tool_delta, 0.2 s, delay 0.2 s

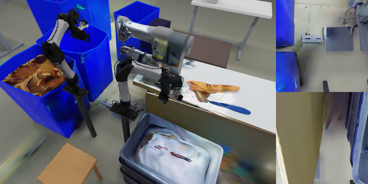R 193 914 741, 15 98 9, -46 15 -88, 45. L -423 715 1185, 24 88 41, 88 -2 -47, 92. Camera 1021, 0 75 66, 100 0 0

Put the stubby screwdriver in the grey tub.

R463455490504498507501 L500500500
